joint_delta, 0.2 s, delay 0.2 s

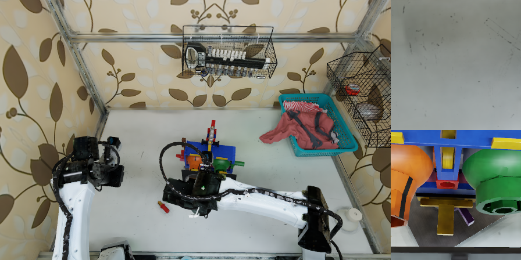R joints 74 111 104 -78 45 78, 223 26 202, 69 -13 -71, -13 -99 5, 8. L joints 13 61 65 -69 10 19, 241 332 213, 46 -7 -89, -14 -99 0, 27. Camera -120 54 893, 63 2 -78, 1 -100 -2

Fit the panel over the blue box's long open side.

R485502501543528496492 L500500500500500500501
